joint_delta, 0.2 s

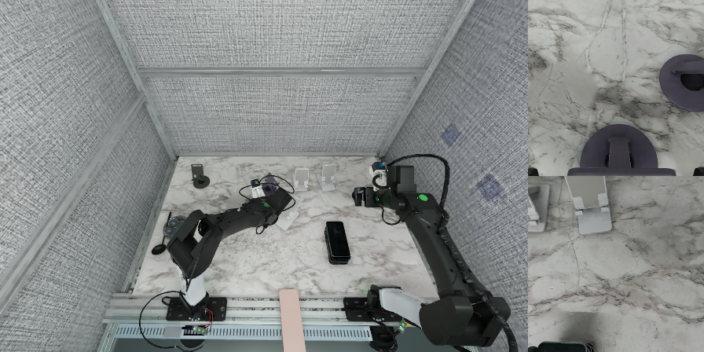R joints -1 68 66 -48 -3 -2, 324 -302 225, 65 2 -76, 3 -100 0, 98. L joints -45 104 69 -30 -44 -55, 368 105 105, 71 28 -64, 36 -93 -1, 89. Camera -127 67 876, 64 1 -77, 0 -100 -1

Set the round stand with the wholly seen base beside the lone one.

R500500500500500500501 L509517487540509514501
